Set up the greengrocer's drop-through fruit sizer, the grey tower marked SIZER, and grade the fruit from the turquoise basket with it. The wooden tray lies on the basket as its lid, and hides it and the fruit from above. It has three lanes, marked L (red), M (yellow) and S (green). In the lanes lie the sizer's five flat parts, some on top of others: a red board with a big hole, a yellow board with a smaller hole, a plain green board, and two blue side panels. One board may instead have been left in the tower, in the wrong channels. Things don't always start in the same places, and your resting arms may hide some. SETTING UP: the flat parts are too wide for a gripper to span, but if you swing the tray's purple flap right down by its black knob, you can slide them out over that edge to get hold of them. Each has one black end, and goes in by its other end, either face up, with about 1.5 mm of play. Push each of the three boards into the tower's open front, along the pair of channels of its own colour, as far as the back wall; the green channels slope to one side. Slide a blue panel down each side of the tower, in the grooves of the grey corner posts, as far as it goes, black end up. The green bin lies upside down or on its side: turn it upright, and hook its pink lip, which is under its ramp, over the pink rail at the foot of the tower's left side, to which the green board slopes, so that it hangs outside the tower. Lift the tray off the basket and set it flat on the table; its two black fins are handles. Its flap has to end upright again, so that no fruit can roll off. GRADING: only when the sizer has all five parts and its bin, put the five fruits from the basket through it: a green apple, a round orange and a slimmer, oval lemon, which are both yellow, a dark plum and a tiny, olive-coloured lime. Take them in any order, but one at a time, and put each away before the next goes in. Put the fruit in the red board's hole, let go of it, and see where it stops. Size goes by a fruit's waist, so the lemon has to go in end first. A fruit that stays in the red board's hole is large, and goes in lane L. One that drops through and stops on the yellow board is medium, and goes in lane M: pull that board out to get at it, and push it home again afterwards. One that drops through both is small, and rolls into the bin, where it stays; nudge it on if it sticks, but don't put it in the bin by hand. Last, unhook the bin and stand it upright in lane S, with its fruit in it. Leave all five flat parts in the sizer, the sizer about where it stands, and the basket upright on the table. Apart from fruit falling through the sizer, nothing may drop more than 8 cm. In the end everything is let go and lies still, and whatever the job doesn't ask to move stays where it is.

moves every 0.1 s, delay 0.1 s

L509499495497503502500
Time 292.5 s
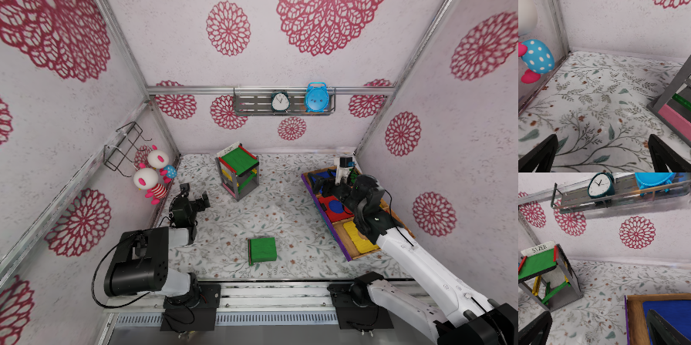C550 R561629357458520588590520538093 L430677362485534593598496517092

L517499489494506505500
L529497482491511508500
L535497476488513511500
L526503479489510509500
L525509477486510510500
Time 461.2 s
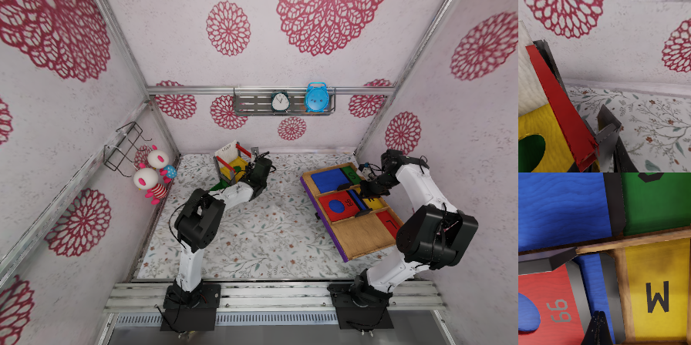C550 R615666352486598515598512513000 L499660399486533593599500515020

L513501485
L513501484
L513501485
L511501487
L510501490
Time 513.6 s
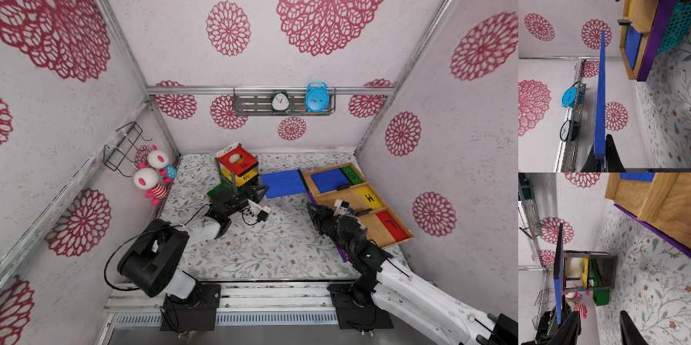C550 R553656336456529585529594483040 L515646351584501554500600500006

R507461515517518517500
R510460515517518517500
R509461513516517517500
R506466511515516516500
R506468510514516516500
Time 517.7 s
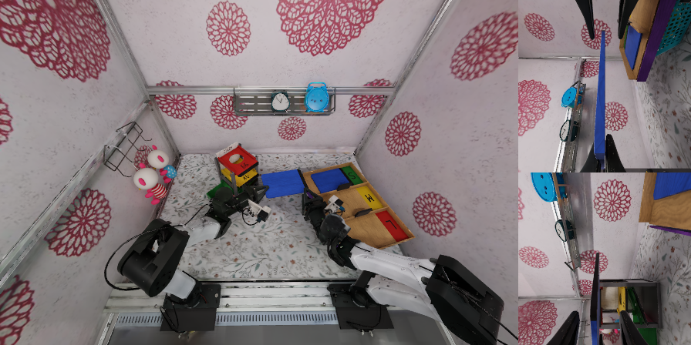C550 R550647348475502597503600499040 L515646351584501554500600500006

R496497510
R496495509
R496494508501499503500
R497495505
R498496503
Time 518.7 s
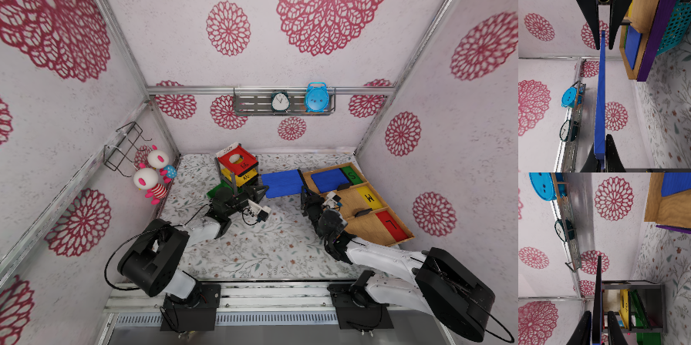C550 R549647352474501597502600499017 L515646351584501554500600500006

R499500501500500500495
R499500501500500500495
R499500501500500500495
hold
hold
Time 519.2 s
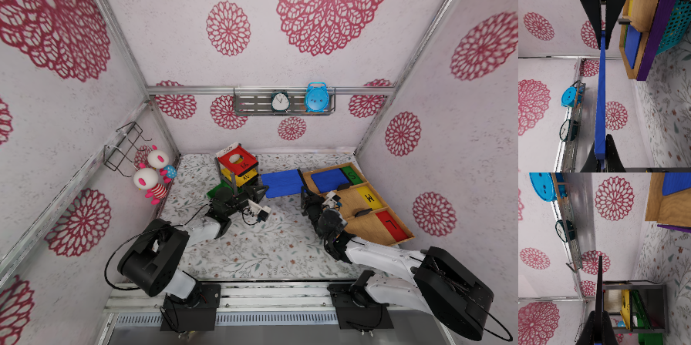C550 R549647352474501597501600499006 L515647352584501555499600500006

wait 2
L500499499500501500534
L500499499500501500534
L500500499500501500524
R500498499
R500497499 L499502500
R501497499 L500502500
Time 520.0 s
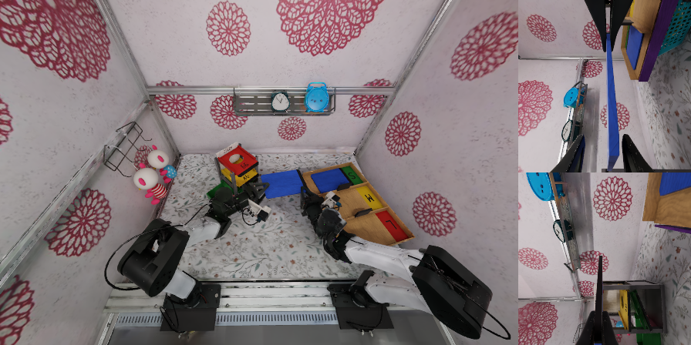C550 R548647352474502597501600499006 L515646351584499554500600501039

R501497499 L500502500
R501497499 L500502500
R500497499 L492501493
R501497499 L486499484
R495487500503499497495 L477494475499498501500
R489477502505498494495 L469489471499496500500
R487475502505498493495 L473491477499496500500
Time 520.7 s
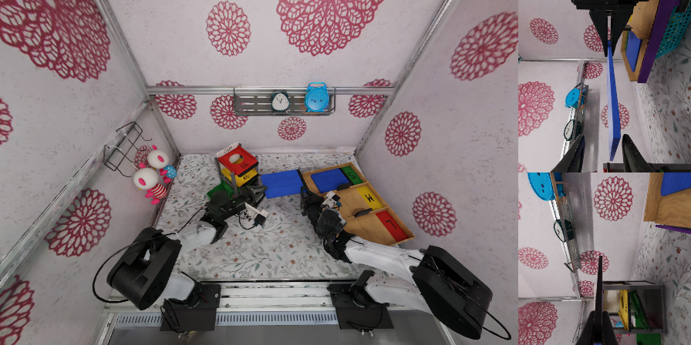C550 R548647352474502597502600499006 L513645347584500554500600501039

R483470503506497490495 L473496479497494501500
R480470502505496487495 L473502481495492502500
R477468504505496484495 L469503479494490502500
R475466503506495483495 L467505479495489502500
R475467503506495482495 L466512481494488502500
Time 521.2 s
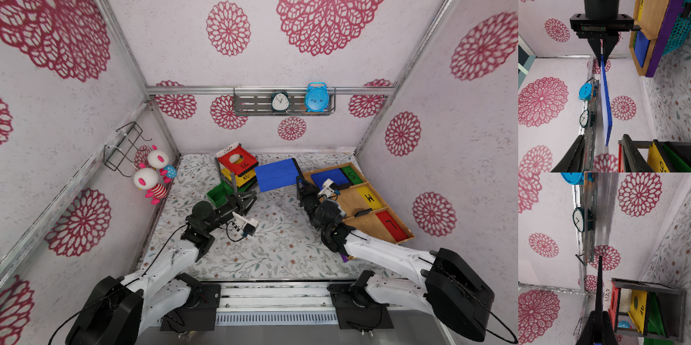C550 R541631355470494595512599510006 L501635334581495558502600506039

R475470503505495481495 L466519482492487503500
R481483502503496485495 L475521490492489503500
R480484503503496484495 L475524490492489503500
R477486504503496482495 L472530489492488503500
R472478506504496481495 L467535486492486503500
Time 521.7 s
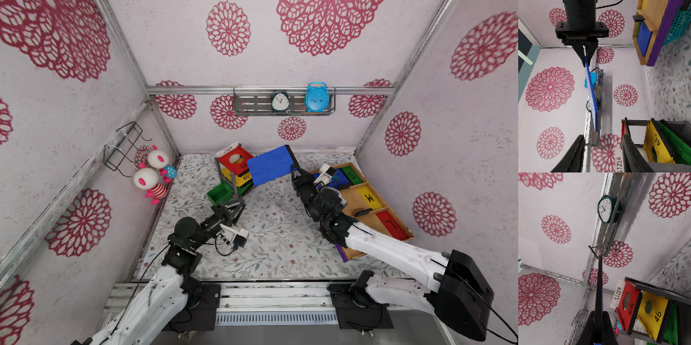C550 R534617356465490593526594520006 L491635325574495567502600506039

R468474506505495480495 L475526490494489502500
R467476506505494479495 L486522499494492502500
R470484506504495479495 L493522507492495503500
R468488507505495477495 L495519507493496503500
R465489508506494476495 L496515505495496502500
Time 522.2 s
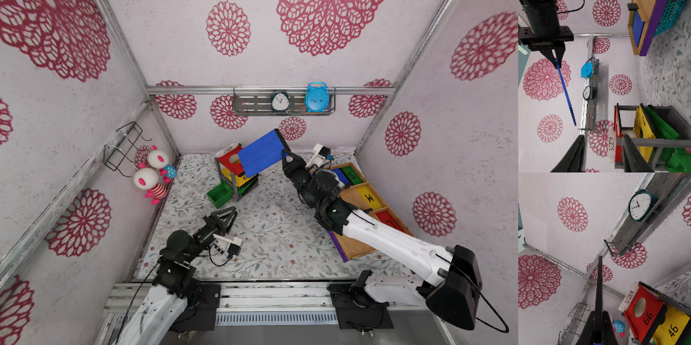C550 R525602357459487590540586531006 L485638321569495572502600505039

R469495507504495479495 L496511504497497501500
R467495507506494478495 L496508503498497501500
R464494507507494476495 L498505502
R458494508509493474495 L498502501
R456496508509493473495
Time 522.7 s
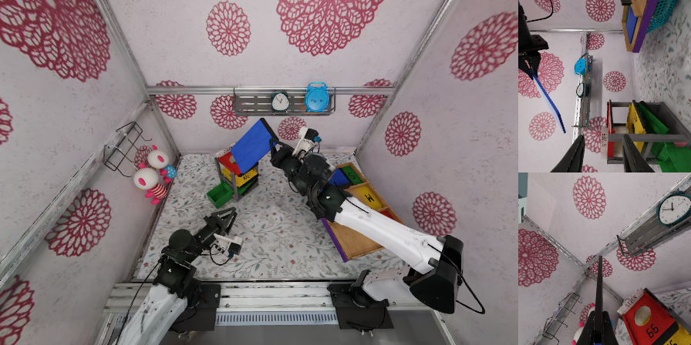C550 R513591360450488586557570543006 L484642322567500574500600500039

R456505508510493472495
R456511509510493471495
R456518509510493471495
R456520509510493471495
R456521508510492472495
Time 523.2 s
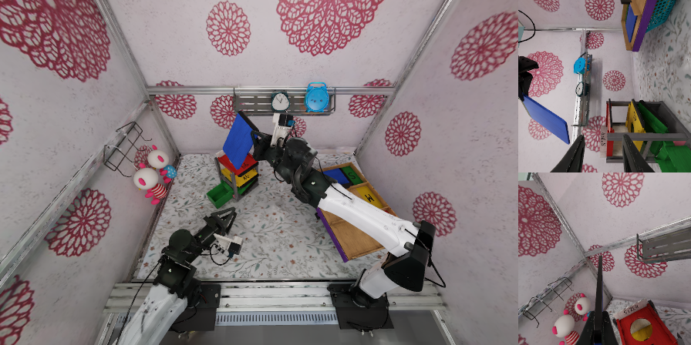C550 R500588363442491581569546556006 L484642322566500575500600500039

R457521508511492472495
R458521507511492473495
R458522507510493473495
R463526509507494478495
R469530510505496482495
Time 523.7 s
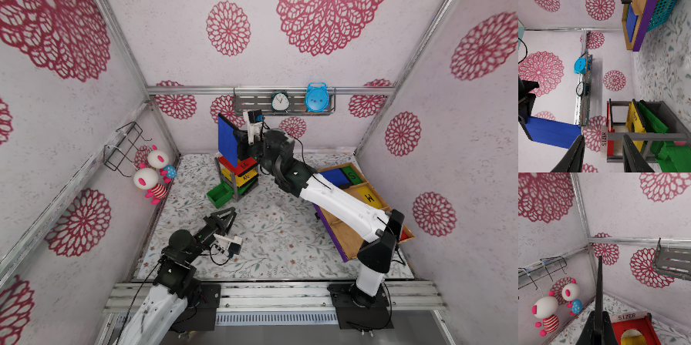C550 R483590367432498574573512567006 L484642322566500575500600500039

R475533511502497486495
R482527509501498490495
R485523507500498494495
R487519506499499497495
R488516506
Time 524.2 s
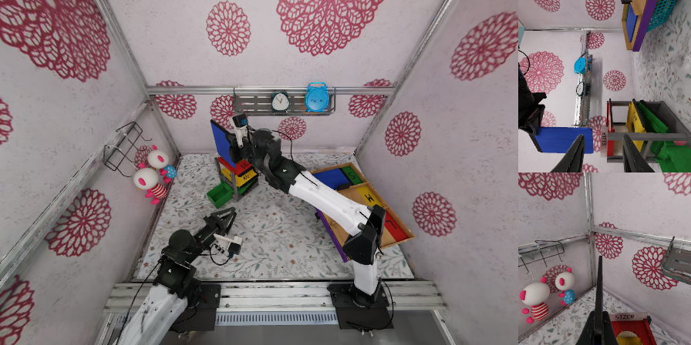C550 R477596370430504572572500570006 L484642322566500575500600500039

R487516508
R488517508
R488516507
R488515507
R489511506
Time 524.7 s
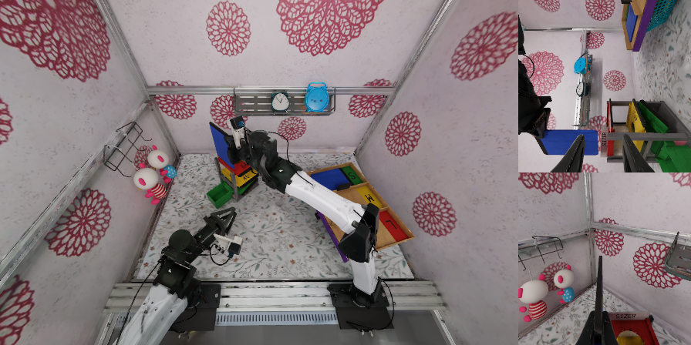C550 R475600371430505572572500570006 L484642322566500575500600500039

R491508505
R493506503
R493505503
R493505503
R493505503
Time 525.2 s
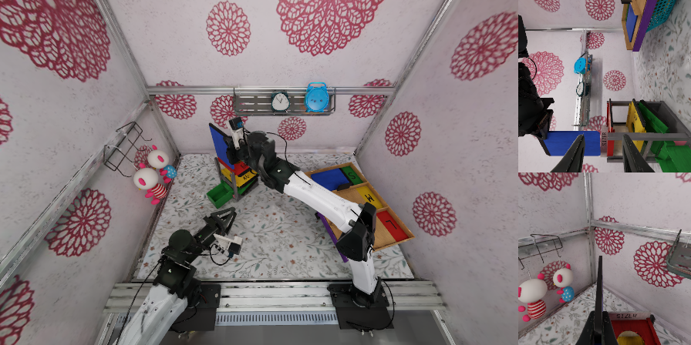C550 R474601372430506572572500570006 L484642322566500575500600500039

R494506502
R496505501
R497502500
hold
hold
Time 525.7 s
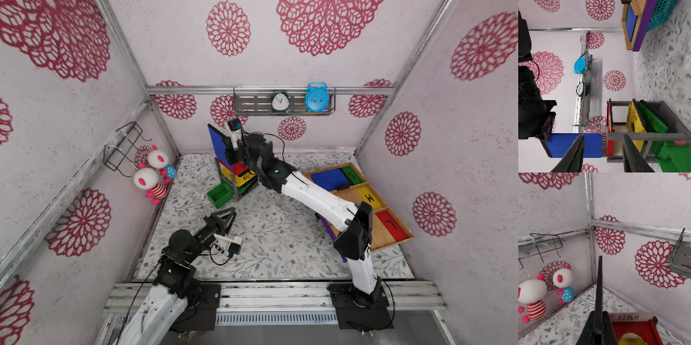C550 R473602373430505571572500570006 L484642322566500575500600500039

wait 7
R500504499
R499507499500500499495
R499507499
R499511499
R499515499498500498495
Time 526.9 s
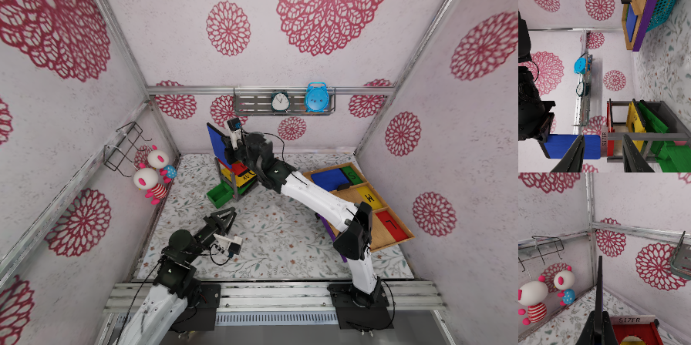C550 R472601373430504571571500570006 L484642322566500575500600500039

R499516500498500497495
R500512500
R500510500
R501510500
R500510500
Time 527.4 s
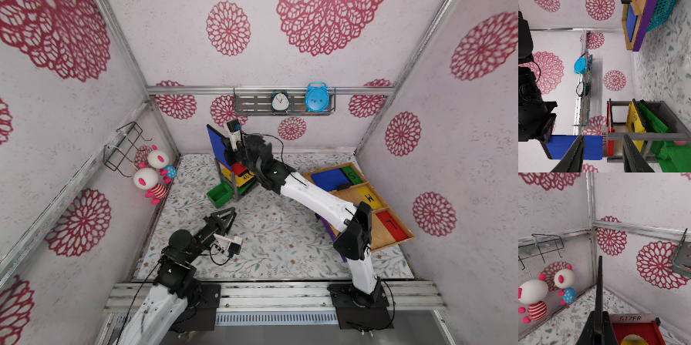C550 R472603372430505571571500570006 L484642322566500575500600500039

R501508500
R501503499
hold
R501498499
R501497499
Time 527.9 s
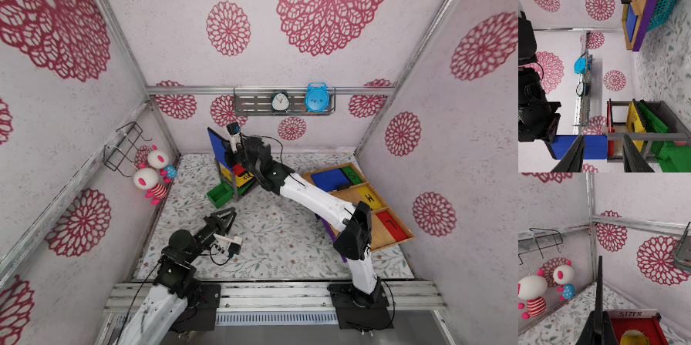C550 R472606373430507571571500570006 L484642322566500575500600500039

R501497499
R501497499
R501497499
R501497499
R501497499
R501497499
R501497499
R501498499
R501498499
R501498499
R501498499
R501498499
R501498499
R501498499
R501498499
R501498499
R501497499
R501497499
R501497499
R501500499500500501507
R501502500
R500505501
R499504502
R499505502
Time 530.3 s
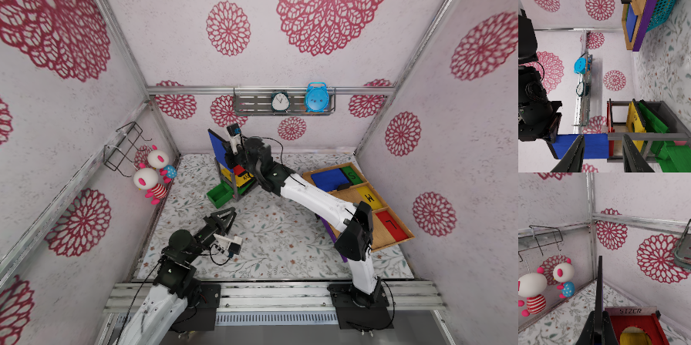C550 R472607372430508571571499570006 L484642322566500575500600500039

R499507502
R499509502
R498510503
R498512503
R498514503
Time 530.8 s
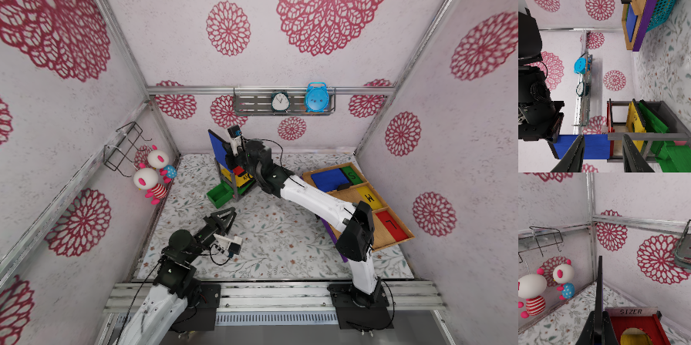C550 R472608372430506571571499570006 L484642322566500575500600500039

R498516503
R498517503
R498518503
R498518503
R498515503
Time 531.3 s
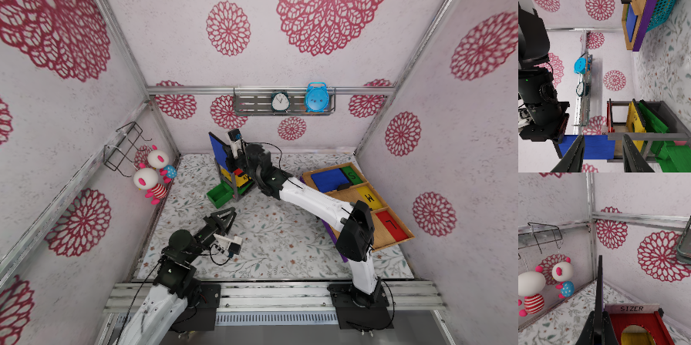C550 R472612373430505571571499570006 L484642322566500575500600500039

R498513502
R498513502
R498512502
R498511502
R498510502
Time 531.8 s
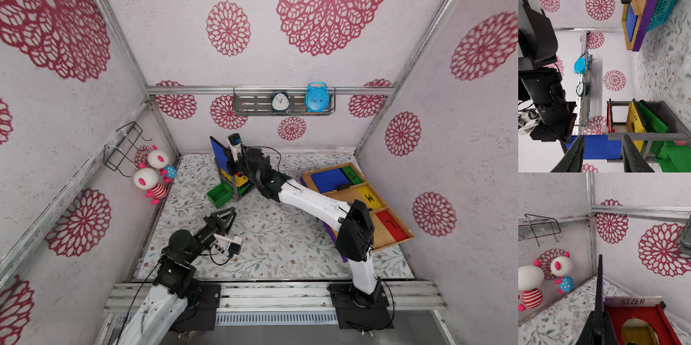C550 R472617373430507571571499570006 L484642322566500575500600500039

R498510502
R498509502
R498506502
R498507502
R498508502
